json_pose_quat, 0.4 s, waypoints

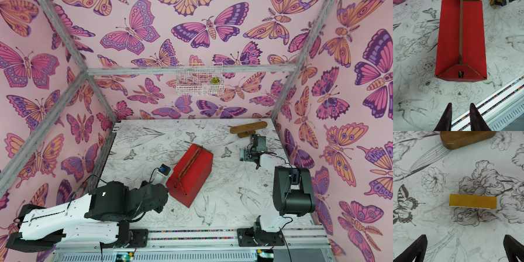R 398 -330 67, 57 -5 -82, -8 -100 1, 91. L 124 98 281, 56 -33 -76, -53 -85 -1, 22. Camera -107 -27 906, 63 0 -77, -1 -100 -1
{"right": {"position": [0.398, -0.330, 0.067], "rotation": [0.016, 0.953, -0.038, 0.299], "gripper": 0.091}, "left": {"position": [0.124, 0.098, 0.281], "rotation": [0.088, 0.902, -0.260, 0.333], "gripper": 0.022}}

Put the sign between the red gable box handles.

{"right": {"position": [0.405, -0.341, 0.083], "rotation": [0.037, 0.937, -0.075, 0.339], "gripper": 0.092}, "left": {"rotation": [0.091, 0.901, -0.262, 0.333], "gripper": 0.023}}
